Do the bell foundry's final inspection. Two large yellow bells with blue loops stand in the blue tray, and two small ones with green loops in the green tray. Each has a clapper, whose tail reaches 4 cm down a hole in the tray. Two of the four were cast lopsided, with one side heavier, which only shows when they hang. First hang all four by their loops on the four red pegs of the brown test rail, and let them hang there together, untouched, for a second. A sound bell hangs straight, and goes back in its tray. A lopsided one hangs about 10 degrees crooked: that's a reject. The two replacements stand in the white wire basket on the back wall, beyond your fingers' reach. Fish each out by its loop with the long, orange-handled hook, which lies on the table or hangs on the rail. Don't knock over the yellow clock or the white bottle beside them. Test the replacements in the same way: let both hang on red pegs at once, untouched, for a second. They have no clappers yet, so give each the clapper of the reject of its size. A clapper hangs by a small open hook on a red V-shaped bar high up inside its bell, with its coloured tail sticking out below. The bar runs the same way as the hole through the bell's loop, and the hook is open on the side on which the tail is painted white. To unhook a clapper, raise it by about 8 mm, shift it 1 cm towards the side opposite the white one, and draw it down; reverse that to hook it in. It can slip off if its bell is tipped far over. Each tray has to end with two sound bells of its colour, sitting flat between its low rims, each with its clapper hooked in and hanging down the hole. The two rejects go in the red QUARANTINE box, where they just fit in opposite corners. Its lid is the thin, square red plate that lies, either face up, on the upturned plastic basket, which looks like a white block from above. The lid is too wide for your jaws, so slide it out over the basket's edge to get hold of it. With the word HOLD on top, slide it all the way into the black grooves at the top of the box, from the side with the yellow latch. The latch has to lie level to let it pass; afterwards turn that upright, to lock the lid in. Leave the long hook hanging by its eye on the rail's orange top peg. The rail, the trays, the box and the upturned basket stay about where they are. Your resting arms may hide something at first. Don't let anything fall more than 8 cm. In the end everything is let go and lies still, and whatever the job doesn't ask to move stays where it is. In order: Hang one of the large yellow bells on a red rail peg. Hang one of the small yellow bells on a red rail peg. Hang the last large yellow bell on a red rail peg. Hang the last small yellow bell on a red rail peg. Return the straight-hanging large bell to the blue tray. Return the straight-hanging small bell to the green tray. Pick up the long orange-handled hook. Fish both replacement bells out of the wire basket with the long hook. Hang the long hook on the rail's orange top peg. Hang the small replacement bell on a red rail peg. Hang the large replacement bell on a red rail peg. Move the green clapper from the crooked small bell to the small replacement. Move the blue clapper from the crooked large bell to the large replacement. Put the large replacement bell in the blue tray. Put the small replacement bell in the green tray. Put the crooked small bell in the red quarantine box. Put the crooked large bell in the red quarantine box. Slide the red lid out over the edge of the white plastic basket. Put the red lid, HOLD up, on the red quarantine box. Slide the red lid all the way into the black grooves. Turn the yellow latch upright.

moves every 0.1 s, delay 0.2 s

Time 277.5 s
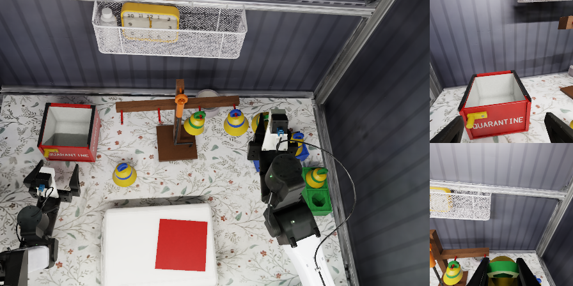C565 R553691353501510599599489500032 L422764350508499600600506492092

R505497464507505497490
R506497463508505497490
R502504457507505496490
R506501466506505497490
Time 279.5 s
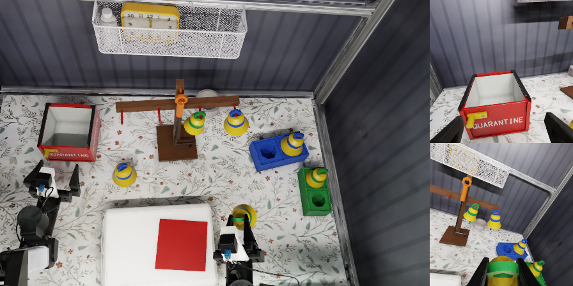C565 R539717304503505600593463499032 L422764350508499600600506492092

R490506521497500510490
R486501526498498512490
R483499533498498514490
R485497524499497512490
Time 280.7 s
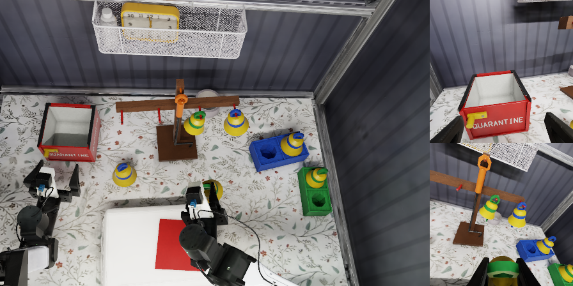C565 R521730330502521598595470505032 L422764350508499600600506492092

R482493526500497513490
R481491528500497513490
R477492534500498514490
R484492527501498512490
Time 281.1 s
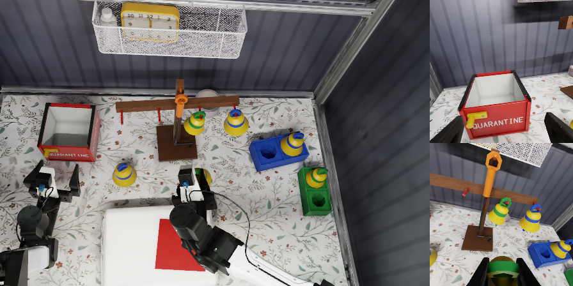C565 R514733339499526597597477508032 L422764350508499600600506492092

R483492527501498512490
R482491529500498512490
R477490536500498513490
R484491527500498511490
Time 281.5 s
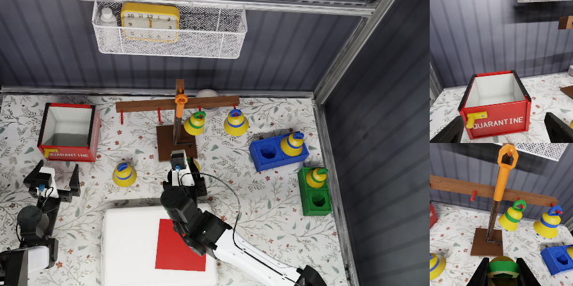C565 R507736349496530595598483510032 L422764350508499600600506492092

R484494526499498510490
R484494525499498509490
R483493528499499510490
R486495524499499509490
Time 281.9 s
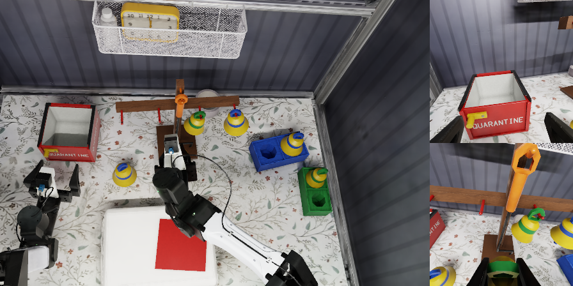C565 R500738358492532594599490512032 L422764350508499600600506492092

R492494517500499507490
R494492514500499506490
R495491512501499506490
R495489512501500506490
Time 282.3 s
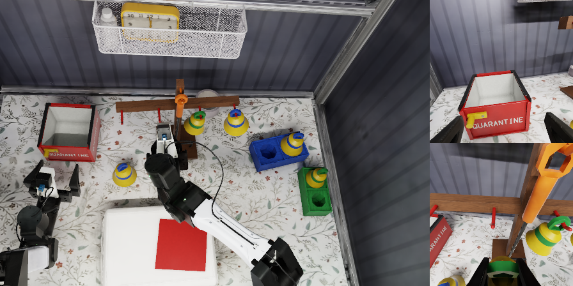C565 R495740365489535593599495513032 L422764350508499600600506492092

R497490511501500505490
R497490510501500505490
R498490510501500505490
R499489510501501505490
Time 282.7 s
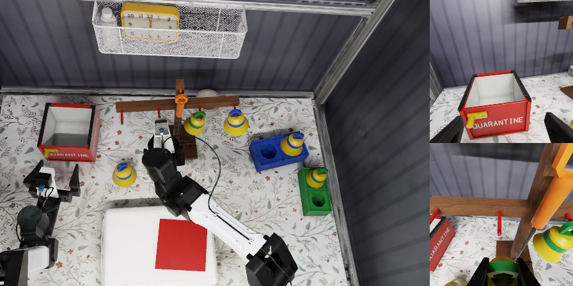C565 R493741368487536592599497515032 L422764350508499600600506492092

R499489509502501505490
R501489506502501504490
R502489504502501503490
R503487503502501503490
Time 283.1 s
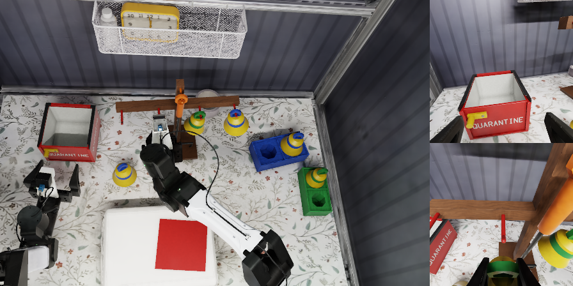C565 R491742370487537592599499515032 L422764350508499600600506492092

R503486503503501504490
R503487503503501504490
R503487503503501504490
R503487503503501503490
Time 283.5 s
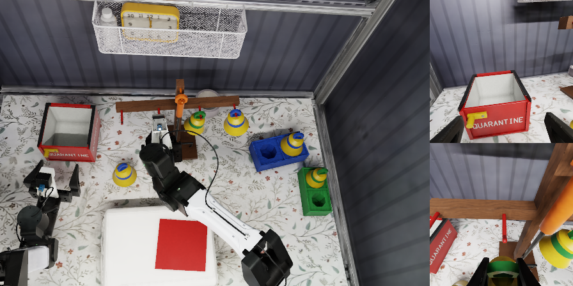C565 R491742370487537592599499515032 L422764350508499600600506492092

R502487502503501503490
R500488501503500503490
R500489500502500503490
R500492500
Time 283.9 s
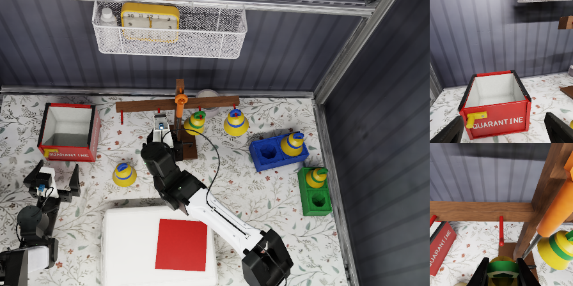C565 R492741371487536592599500514032 L422764350508499600600506492092

R501493499
R501494499
R501495499
R501495499
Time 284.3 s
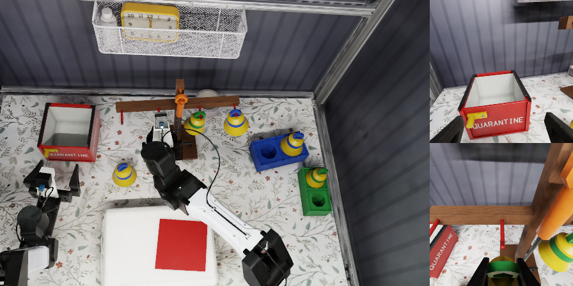C565 R491740371486536592599501514032 L422764350508499600600506492092

R501495499
R501496499
R501498499
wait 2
R500502500
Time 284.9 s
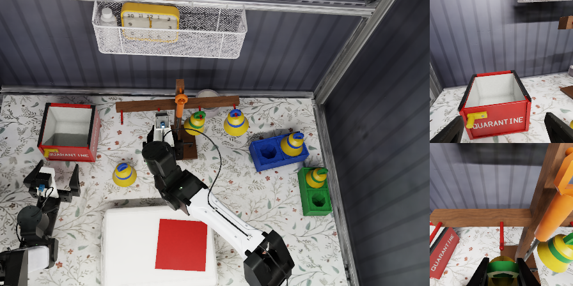C565 R492738371486535593599502514032 L422764350508499600600506492092

R500503500
R500503500
R500503500
R500502500
R500503502
R499503504
R499503505500500498490
R498504507
R497508505
R497511504498500497490
R497514504498500497490
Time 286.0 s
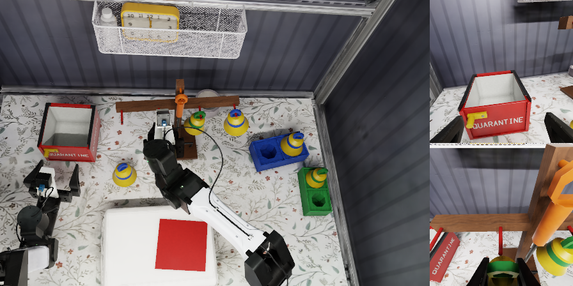C565 R492736372486533593599504514032 L422764350508499600600506492092

R497513504498500497490
R497514504498500497490
R497514504498500497490
R497513503498500497490
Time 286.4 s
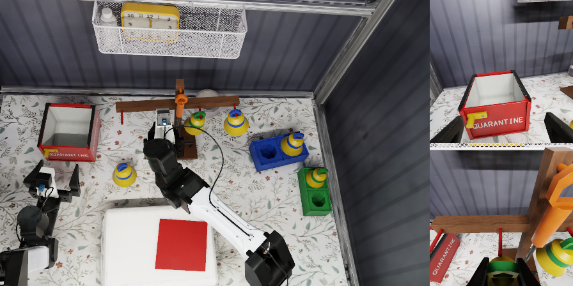C565 R492736372486533593599503514032 L422764350508499600600506492092

R498511502499500497490
R499506501
R500502500
hold
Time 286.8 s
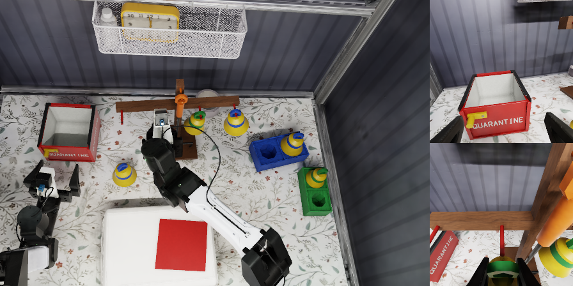C565 R491739373487535593599501514032 L422764350508499600600506492092

hold
R501500502
R500500505500500500490
R500500508
R499499509
R499500509
